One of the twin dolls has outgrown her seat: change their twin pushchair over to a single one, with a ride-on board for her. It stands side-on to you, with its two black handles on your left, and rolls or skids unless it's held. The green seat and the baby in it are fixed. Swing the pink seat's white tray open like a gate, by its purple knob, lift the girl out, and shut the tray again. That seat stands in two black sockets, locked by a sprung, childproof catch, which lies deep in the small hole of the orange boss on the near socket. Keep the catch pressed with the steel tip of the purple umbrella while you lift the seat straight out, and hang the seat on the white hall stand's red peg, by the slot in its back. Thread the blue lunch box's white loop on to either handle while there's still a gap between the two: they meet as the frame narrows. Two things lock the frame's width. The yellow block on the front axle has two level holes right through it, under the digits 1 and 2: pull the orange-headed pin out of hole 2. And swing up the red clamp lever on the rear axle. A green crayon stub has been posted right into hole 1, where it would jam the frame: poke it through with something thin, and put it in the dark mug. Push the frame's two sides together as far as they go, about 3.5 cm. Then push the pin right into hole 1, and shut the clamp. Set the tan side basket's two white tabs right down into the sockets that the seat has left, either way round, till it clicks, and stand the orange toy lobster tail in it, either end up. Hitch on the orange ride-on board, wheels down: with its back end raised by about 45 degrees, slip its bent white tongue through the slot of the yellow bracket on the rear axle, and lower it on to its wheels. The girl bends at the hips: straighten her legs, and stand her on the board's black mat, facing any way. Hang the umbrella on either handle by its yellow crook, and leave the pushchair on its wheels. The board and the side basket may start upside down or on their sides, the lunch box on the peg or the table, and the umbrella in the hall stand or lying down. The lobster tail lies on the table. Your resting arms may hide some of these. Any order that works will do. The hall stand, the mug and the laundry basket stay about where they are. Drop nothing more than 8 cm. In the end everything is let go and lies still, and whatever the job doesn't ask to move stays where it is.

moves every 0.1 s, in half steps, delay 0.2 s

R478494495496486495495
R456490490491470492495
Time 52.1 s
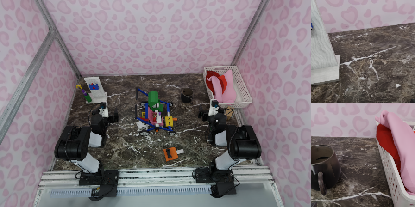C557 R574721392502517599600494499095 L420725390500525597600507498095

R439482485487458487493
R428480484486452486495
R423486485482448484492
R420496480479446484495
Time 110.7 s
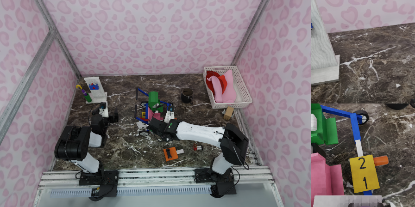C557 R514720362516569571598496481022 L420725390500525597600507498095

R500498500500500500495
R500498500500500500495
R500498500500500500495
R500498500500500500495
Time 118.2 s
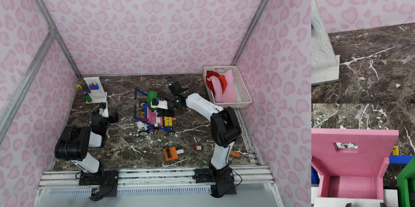C557 R496720373429571499495496600028 L420725390500525597600507498095

R527446491501498507500
R517448489501498507500
R512448490502498509500
R507452492502500509500
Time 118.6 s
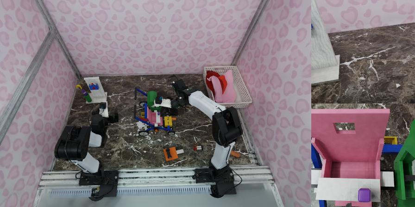C557 R501718373431572498495498600028 L420725390500525597600507498095

R505454493502500509500
R503456495502500509500
R503456495503500510500
R503458495503500510500
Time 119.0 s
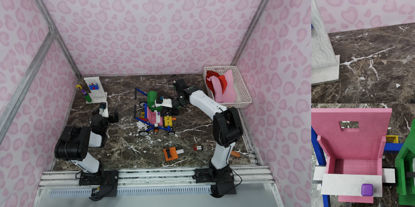C557 R502717373431572497494499600028 L420725390500525597600507498095

R503460495503500510500
R503460495502500509500
R503460495502502509500
R503460495502502509500
R502460496503502507500
R502460496503502507500
R502460496502502509500
R502460496503502507500
R502460496503502507500
R502460496503502507500
R502460496503502507500
R502460496503502507500
R502464496502500509500
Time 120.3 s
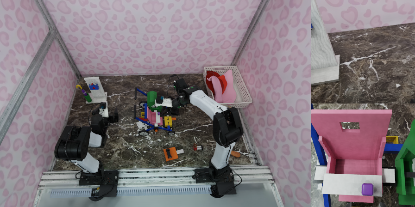C557 R502717373431572497494499600028 L420725390500525597600507498095

R500478497501500507500
R502492499
hold
hold
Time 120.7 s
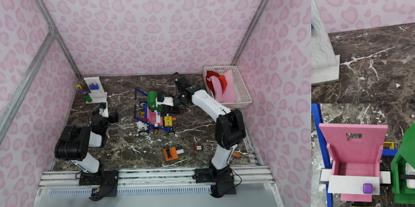C557 R502712373428570499494496600028 L420725390500525597600507498095

hold
hold
hold
hold
R499504498
